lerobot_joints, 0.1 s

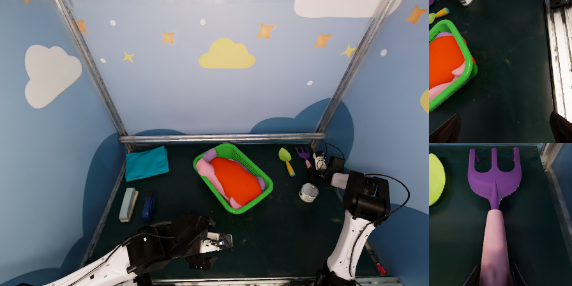R joints -23 128 77 7 -17 -16, 523 -476 18, 74 1 -67, 0 -100 -2, 25. L joints -61 53 51 -47 2 34, 122 70 207, 28 -58 -76, -94 -1 -34, 96. Camera -74 61 849, 70 -1 -71, -2 -100 -1
{"right_j1.pos": -23.5, "right_j2.pos": 128.4, "right_j3.pos": 76.8, "right_j4.pos": 6.9, "right_j5.pos": -17.5, "right_j6.pos": -15.8, "right_grip.pos": 26, "left_j1.pos": -60.6, "left_j2.pos": 52.6, "left_j3.pos": 50.6, "left_j4.pos": -46.8, "left_j5.pos": 2.0, "left_j6.pos": 33.8, "left_grip.pos": 97}

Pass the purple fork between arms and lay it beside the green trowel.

{"right_j1.pos": -23.3, "right_j2.pos": 128.8, "right_j3.pos": 75.9, "right_j4.pos": 9.2, "right_j5.pos": -17.2, "right_j6.pos": -15.4, "right_grip.pos": 0, "left_j1.pos": -60.6, "left_j2.pos": 52.6, "left_j3.pos": 50.6, "left_j4.pos": -46.8, "left_j5.pos": 2.0, "left_j6.pos": 33.8, "left_grip.pos": 97}
